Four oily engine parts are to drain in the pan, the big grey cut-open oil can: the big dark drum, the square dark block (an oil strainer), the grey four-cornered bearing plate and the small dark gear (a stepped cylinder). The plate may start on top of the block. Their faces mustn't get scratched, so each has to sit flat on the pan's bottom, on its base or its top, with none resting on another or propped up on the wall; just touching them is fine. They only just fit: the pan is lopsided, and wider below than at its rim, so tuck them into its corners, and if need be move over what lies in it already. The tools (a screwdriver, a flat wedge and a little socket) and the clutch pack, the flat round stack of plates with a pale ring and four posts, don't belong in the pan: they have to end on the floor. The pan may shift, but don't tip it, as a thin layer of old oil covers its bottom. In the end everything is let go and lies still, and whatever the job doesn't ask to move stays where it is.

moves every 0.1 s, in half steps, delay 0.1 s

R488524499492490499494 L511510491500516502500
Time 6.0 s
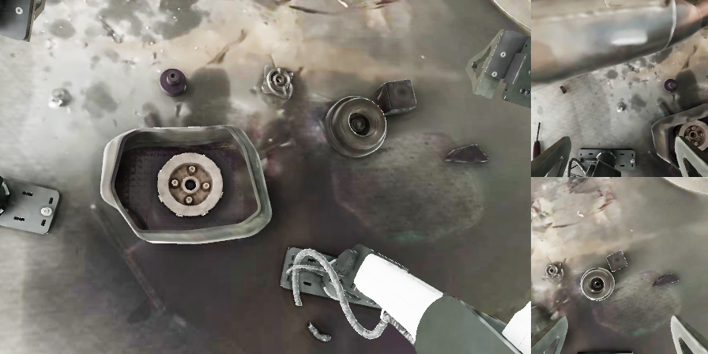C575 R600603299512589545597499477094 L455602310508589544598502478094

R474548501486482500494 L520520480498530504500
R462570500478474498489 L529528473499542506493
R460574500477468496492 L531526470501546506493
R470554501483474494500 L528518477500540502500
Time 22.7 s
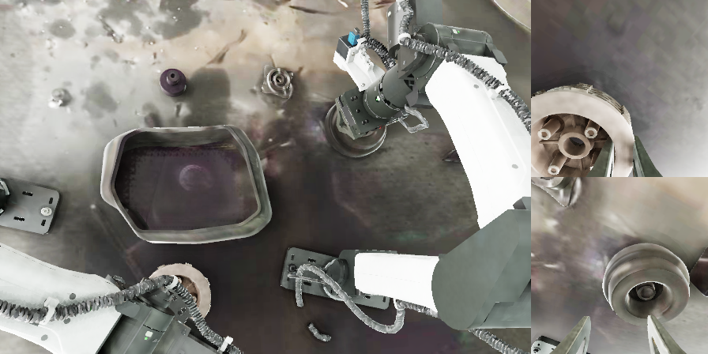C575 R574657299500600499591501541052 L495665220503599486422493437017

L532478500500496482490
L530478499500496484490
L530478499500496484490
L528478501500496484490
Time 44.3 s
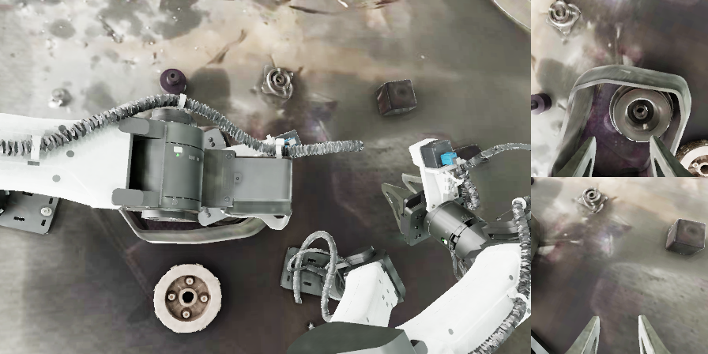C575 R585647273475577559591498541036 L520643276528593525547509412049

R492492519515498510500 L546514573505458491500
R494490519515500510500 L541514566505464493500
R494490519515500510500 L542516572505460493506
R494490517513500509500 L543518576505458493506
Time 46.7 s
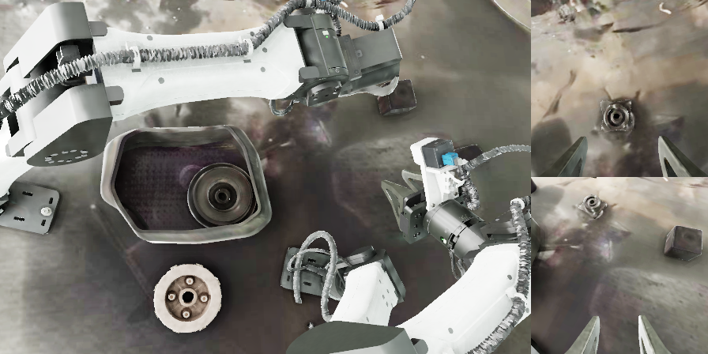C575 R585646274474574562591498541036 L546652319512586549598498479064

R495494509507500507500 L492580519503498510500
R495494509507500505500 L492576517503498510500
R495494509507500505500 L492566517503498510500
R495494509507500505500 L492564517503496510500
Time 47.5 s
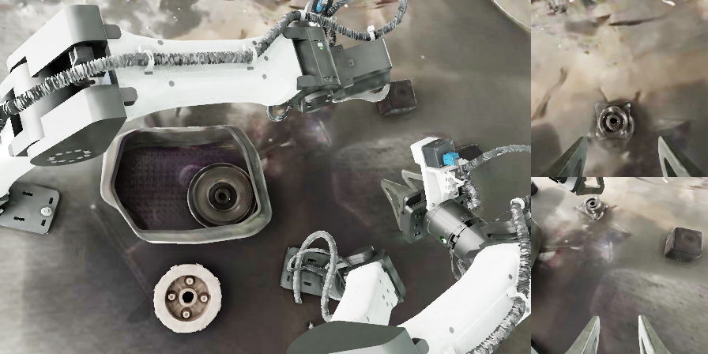C575 R585646274473573563591498541036 L547658320513586549598497479064

R497496506505500506500 L486560516501496512500
R497496506505500506500 L486556516501496512500
R497496506505500506500 L486554516501496512500
R497496506 L486554516501498512500
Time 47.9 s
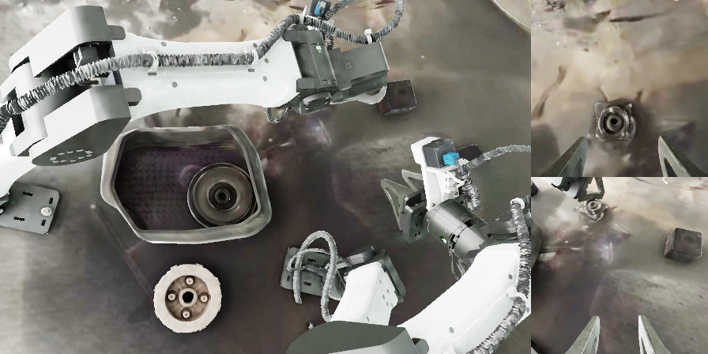C575 R585646274473573563591498541036 L547659320513586549598497479064

R497496506 L486550516501498512500
R496498504 L486550516501498512500
R498498504 L486550516501496512500
R498498504 L486550516501496512500
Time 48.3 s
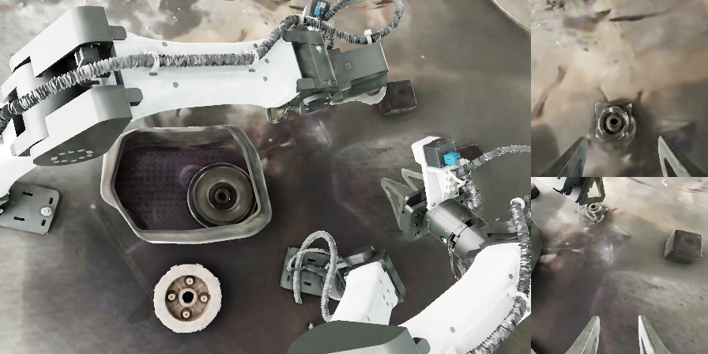C575 R585646275472572564591499541036 L547659320513586549598497479064

R498498504 L486550516501498512500
L486550516501498512500
L486548516501498512500
L486548516501498512500
L486548516501496510500
L486548516501496510500
L486548516501496512500
R500500500 L500500500500500500500
hold
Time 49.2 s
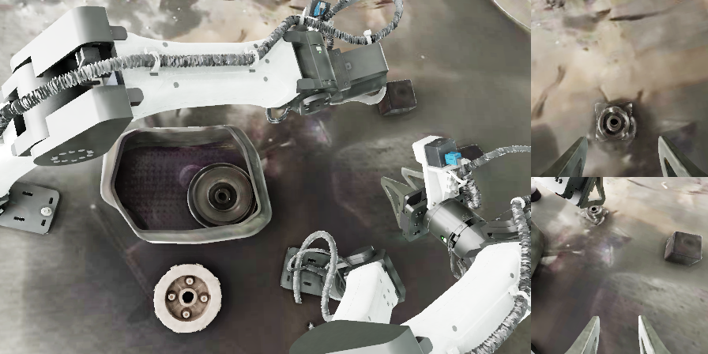C575 R585646275472571564591499541036 L547659320513586549598497479064

hold
L498502504
L498502504
L498502504
R500500500 L498502502
L498502502
hold
L498502504
L498502504
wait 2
L496514504500500504500
L489538511501498508500
L486550516501498512500
L486548516501498512500
L485548514501498512500
L487548513501498510500
L487548511501498510500
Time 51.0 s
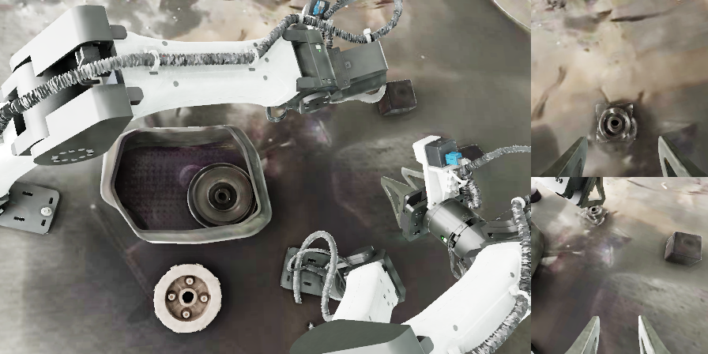C575 R585646275471571564591499541036 L547659320513586549598497480064

L487548511501498510500
L487548511501498512500
L485548512501498512500
L485548512501498512500
L485548512501498512500
L485548512501498512500
L487548511501498512500
L487544509501498510500
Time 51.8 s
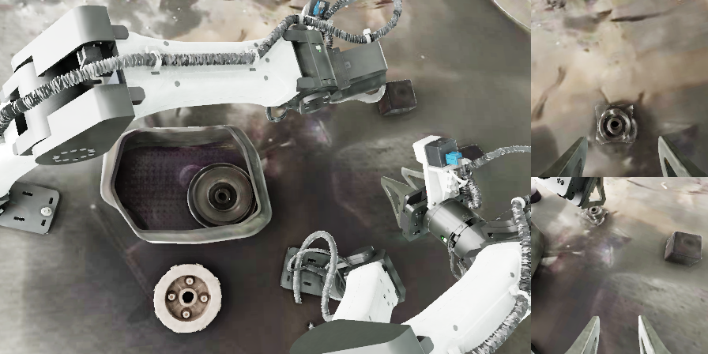C575 R585646275471571564591500541036 L546661321511586549598499480064

L489530505501500508500
L494514503
L496510504
L496510504
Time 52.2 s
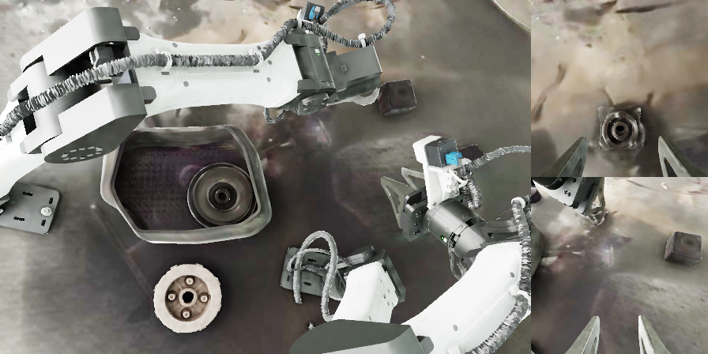C575 R585646275471571564591500541036 L546664321509587549598500481064

L496510504
L496510502
L496510502
L496510502
L496510502
L496510502
L496510504
L496510502
L496510502
L494510503
L494538501499502506500
L492562501499502508500
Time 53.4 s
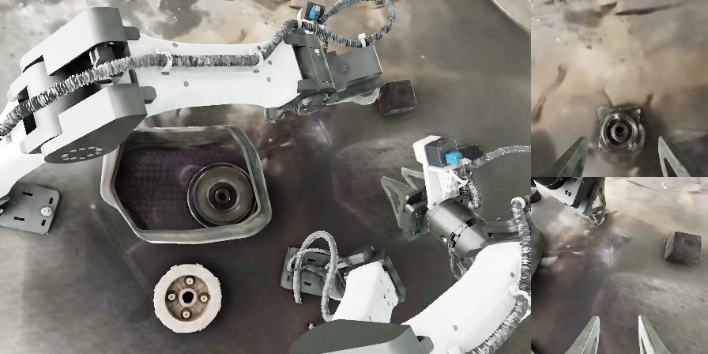C575 R585646275471571564591500541036 L546664321509586550598500481064

L492562501499502508500
L492562501499502506500
L496550502
L500540504500504502500
